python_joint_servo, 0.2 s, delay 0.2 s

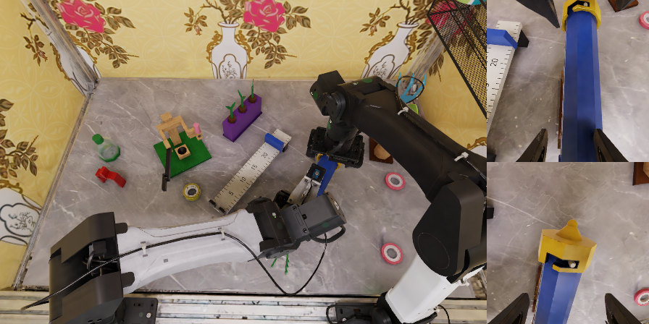R joints 19 108 92 -73 7 37, 348 -208 133, 7 -11 -99, -31 -95 8, 71. L joints -70 112 83 -29 -26 -32, 235 -122 120, 58 -29 -76, -49 -87 -4, 46. Camera 10 -9 726, 49 3 -87, 2 -100 -2
right.servo_j([0.326, 1.884, 1.614, -1.272, 0.125, 0.644])
right.gripper.move(0.071)
left.servo_j([-1.228, 1.949, 1.446, -0.505, -0.453, -0.566])
left.gripper.move(0.046)

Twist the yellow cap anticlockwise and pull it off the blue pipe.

right.servo_j([0.291, 1.877, 1.615, -1.184, 0.120, 0.801])
right.gripper.move(0.072)
left.servo_j([-1.231, 1.953, 1.464, -0.477, -0.430, -0.546])
